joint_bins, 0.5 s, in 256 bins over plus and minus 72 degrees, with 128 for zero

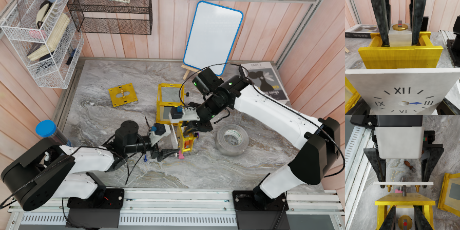R joints 41 90 80 -62 -31 -59, 198 -16 202, -15 56 -82, 97 26 0, 20. L joints -40 74 13 45 34 10, 186 24 135, 25 -94 -24, -97 -25 -1, 80. Camera -151 41 839, 54 -2 -84, 1 -100 2

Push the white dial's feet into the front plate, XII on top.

128 128 128 128 128 128 0 128 129 128 129 128 128 106
